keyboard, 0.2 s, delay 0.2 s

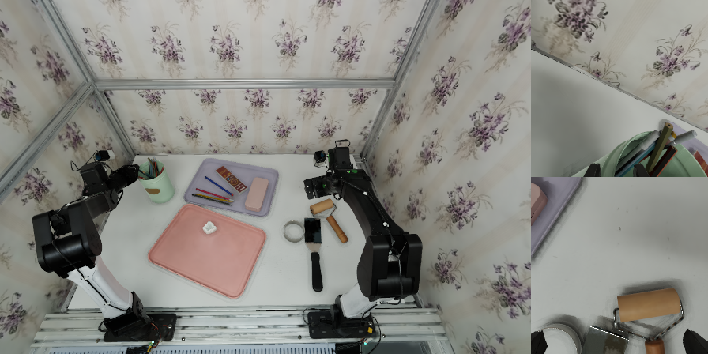R 196 692 545, -15 82 55, 96 -1 27, 84. L -507 707 645, 11 34 93, 86 -50 8, 18. Camera 878, 1 76 65, 100 -1 0

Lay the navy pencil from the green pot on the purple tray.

L> d1 x1
